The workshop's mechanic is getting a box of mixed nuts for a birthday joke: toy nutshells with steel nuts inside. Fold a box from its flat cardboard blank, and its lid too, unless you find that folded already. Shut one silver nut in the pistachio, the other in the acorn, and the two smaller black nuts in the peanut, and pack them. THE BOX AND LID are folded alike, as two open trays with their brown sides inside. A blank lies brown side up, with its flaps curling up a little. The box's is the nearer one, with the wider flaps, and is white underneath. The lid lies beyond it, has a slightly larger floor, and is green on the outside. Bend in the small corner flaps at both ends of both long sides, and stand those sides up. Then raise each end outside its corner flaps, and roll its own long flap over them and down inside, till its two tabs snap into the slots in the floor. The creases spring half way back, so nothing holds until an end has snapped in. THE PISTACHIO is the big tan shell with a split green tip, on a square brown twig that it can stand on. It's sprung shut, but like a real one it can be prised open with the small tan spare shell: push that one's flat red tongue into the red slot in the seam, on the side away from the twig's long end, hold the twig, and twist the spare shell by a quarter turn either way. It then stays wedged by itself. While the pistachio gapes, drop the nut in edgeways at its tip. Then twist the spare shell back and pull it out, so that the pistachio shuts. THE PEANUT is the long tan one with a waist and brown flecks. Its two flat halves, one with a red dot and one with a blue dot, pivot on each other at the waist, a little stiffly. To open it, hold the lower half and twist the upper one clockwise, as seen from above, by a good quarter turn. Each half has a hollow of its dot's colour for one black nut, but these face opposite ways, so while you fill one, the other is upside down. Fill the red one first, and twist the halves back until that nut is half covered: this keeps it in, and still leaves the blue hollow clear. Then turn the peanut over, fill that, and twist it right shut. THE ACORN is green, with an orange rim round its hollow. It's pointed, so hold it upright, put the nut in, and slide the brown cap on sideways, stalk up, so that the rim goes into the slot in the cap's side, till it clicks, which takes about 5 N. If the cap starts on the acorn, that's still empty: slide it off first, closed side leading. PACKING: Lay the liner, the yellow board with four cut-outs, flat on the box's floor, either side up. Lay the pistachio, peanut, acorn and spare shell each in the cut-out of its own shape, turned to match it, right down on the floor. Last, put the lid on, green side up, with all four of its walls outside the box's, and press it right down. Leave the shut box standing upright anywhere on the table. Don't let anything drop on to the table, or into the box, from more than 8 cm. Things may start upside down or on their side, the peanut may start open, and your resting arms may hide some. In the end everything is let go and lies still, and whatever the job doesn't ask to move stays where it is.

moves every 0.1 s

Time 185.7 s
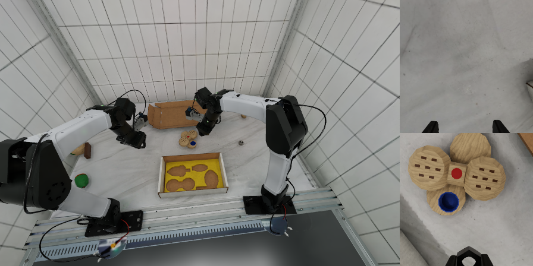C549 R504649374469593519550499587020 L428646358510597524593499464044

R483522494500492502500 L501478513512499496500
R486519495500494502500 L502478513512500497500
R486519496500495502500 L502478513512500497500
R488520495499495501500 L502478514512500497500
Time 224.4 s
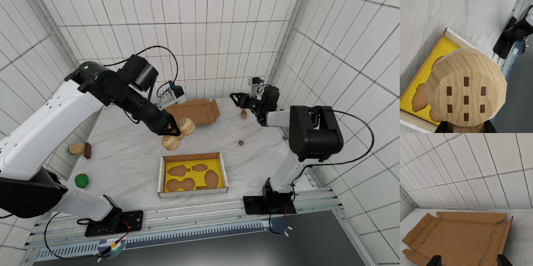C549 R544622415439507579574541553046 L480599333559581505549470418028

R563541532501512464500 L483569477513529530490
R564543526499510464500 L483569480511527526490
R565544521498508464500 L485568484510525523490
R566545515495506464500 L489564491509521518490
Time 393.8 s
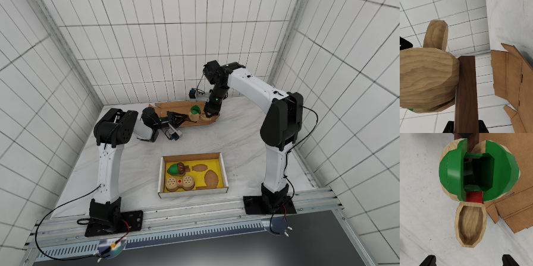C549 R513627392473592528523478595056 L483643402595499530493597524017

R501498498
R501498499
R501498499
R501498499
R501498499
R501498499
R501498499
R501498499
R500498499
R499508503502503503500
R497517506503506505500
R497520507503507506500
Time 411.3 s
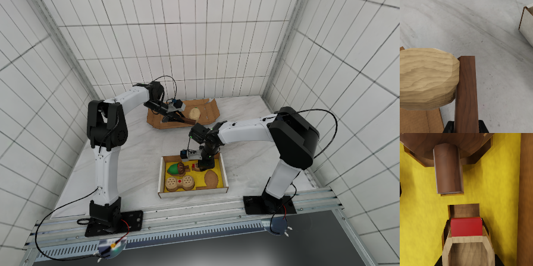C549 R505668341472596500499500600035 L481638393581558494475524406017

R501504499
R500502499
R501502499
R500502499
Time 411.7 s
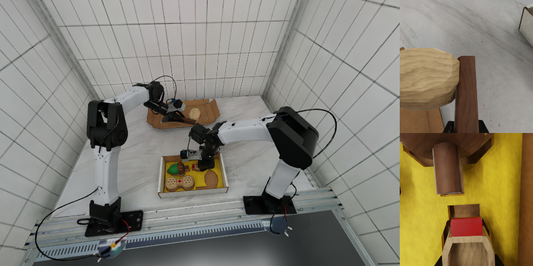C549 R505668341472596499499500600035 L481638393582557494475525406017

R500502499
R501502499
R501502499
R501502499
R501502499
R501502499
R501502499
R501502499499500499514
R501502499499500499511
R501502500499500499508
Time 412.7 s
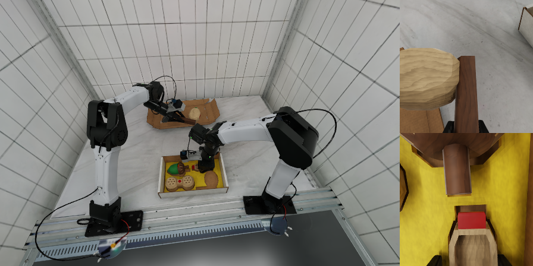C549 R505668340472596497499503600046 L481638393582557493475525406017

R501502504
R501502504
R501502504
R501502504
R501502504
R501490504
R501478504
R501466504
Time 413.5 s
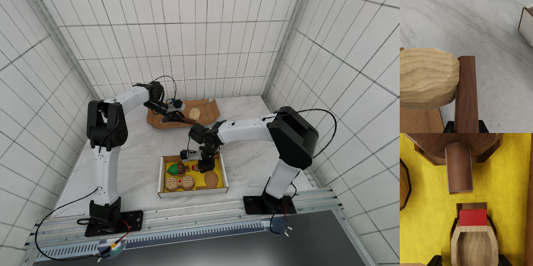C549 R505666340473596496499503600046 L481638393582557493475525406017

R500456505
R502451504
R505448503503501501500
R518451514503512501500
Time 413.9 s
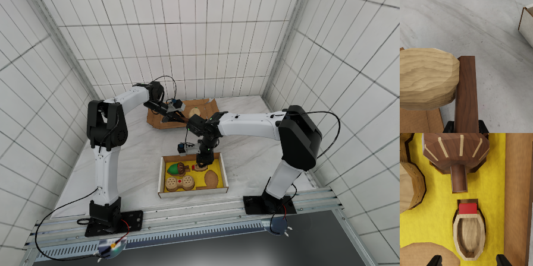C549 R504655341472596497499503600046 L481638393582557493475525406017

R530455524503522501500
R538464532503529500500 L506506494497497499490
R539470535503532500500 L512513488494493498490
R537475534504532500500 L519517482492489497490
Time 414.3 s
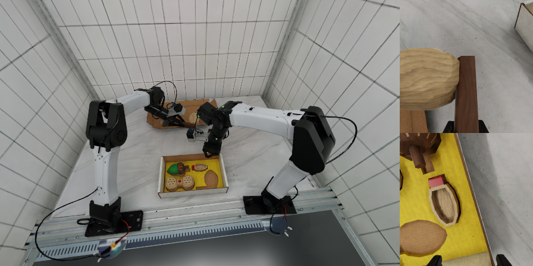C549 R513648348473596504526504596046 L481646389582557491479515403017

R536477535505532501500 L525507484495487496490
R537478537506534501500 L531498488498485494490
R538478539506535502500 L532496493499484494490
R538479540506536502500 L531501494498482494490
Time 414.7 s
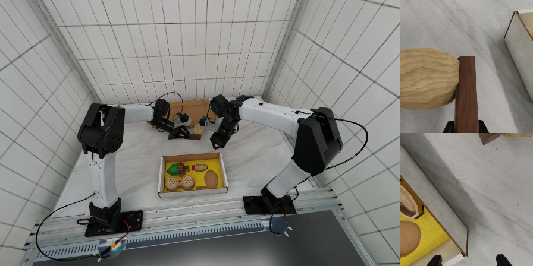C549 R524646357477596513557503582046 L488654378584554493490501400017

R538479540507535502500 L531505496498481494490
R536480539507534501500 L526514501500482495490
R535481539508534501500 L522519508503484496490
R532484538508532501500 L514513518507488497490
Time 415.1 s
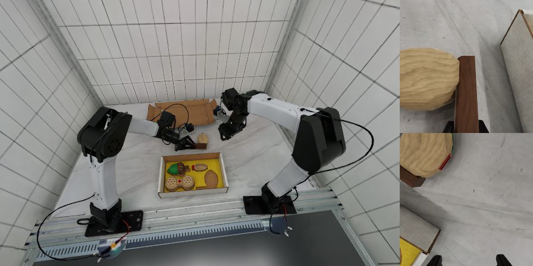C549 R533644366482596521581503558046 L494663371585552497502491400017

R531488537507530500500 L510511523509491497490
R527492534506526500500 L506511522509493498490
R524493531506523500500 L504513516507495500490
R520492527507519500500 L502511512505495501490
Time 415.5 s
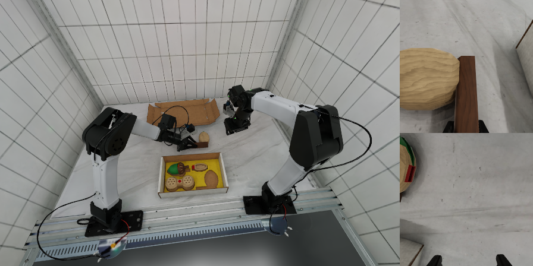C549 R540645373487596525593503537046 L496665374587548503505496400017

R517491524507516499500 L501510509503495502490
R513490521507512499500 L500509507502495503490
R511489518507509499500 L500509507502496503490
R509488515506506499500 L500509507502496503490
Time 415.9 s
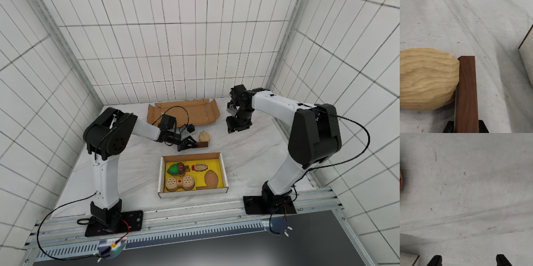C549 R542646375490596527596503527046 L496665375588548504506497400017

R507488514506504499500 L500509507502496503490
R506488513506503498500 L500508507502496503490
R506488512506503498500 L500508506501496503490
R506488511506503498500 L500508506501496503490
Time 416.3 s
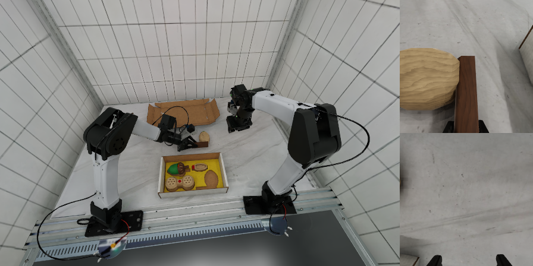C549 R542646376490596527597503526046 L496666375588548504506497400017

R506488511506502498500 L499508506501496503490
R505488511506502498500 L500508506501496503490
R505488511506502499500 L500508506501496503490
R505488511506502499500 L500508506501496503490
R505488511506502499500 L500508506501496503490
R505488511506502498500 L500508506501496503490
R505488511506502498500 L499508506501496503490
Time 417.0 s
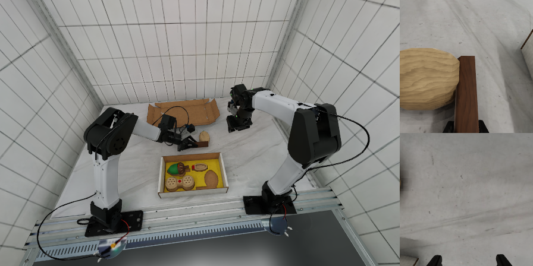C549 R542646376490595528597502526046 L497666375588548505506498400017

R505489510505502499500 L499508504501496503490
R505490508504502499500 L498507503500497503490
R504491507504502499500 L498507502499497503490
R504491507504502499500 L497506501499498503490
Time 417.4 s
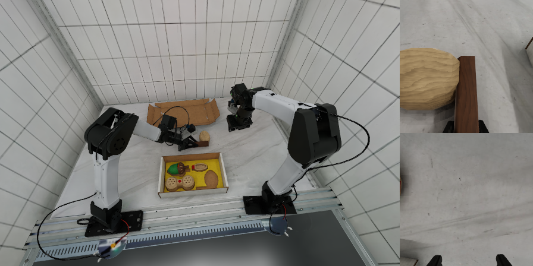C549 R542645377491595529597502525046 L497666376588548506507500400017

R504491507504501499500 L497506501499498503490
R504491507504501499500 L497506501499498503490
R504491507504501499500 L497506501499498503490
R504491507504501499500 L497506501499498503490
R504491507504501499500 L497506501499498503490
R504491507504501499500 L498506500499498502490
R504492506503501499500 L498506500
R503494504 L498505500
R501496501 L497505499
